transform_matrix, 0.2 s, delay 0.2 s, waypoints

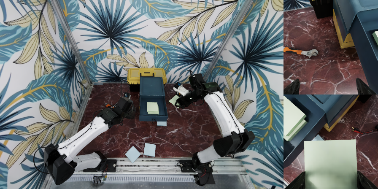R 324 -202 258, 32 30 -90, 66 -75 -1, 74. L 287 142 221, 69 -15 -71, -22 -98 -1, 83. Camera -131 63 877, 64 -2 -77, 0 -100 2
right matrix: 0.675 0.665 0.321 0.324 0.594 -0.747 0.298 -0.202 0.438 -0.010 -0.899 0.258; gripper: 0.074
left matrix: 0.690 -0.217 0.691 0.287 -0.160 -0.976 -0.147 0.142 0.706 -0.009 -0.708 0.221; gripper: 0.083

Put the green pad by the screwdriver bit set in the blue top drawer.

right matrix: 0.877 0.152 0.456 0.324 0.134 -0.988 0.071 -0.113 0.461 -0.001 -0.887 0.264; gripper: 0.056
left matrix: 0.646 -0.276 0.712 0.283 -0.167 -0.961 -0.221 0.130 0.745 0.024 -0.667 0.100; gripper: 0.082
